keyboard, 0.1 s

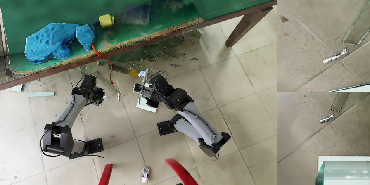R 32 856 192, -55 82 17, 30 1 95, 6. L -217 1030 227, 29 95 13, 28 -22 93, 22. Camera 1160, 0 97 24, 100 0 0

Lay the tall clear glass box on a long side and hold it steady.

R> x6 L> a6 k2 q2 l3 x5
